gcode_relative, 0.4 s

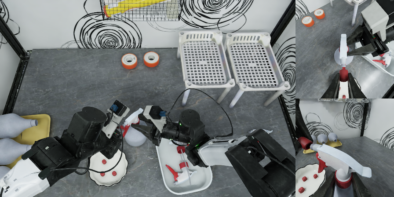R 319 29 148, 31 95 -11, 95 -31 -2, 31. L 265 80 206, 55 -43 -71, -63 -77 -1, 16. Camera 6 1 845, 50 -1 -87, -2 -100 0

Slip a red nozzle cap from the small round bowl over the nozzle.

T1 G91 G1 X0.0 Y0.0 Z0.0 A0.0 B0.0 C0.0 S25.2
T2 G91 G1 X5.1 Y-4.6 Z-0.6 A-0.1 B0.0 C0.0 S9.2
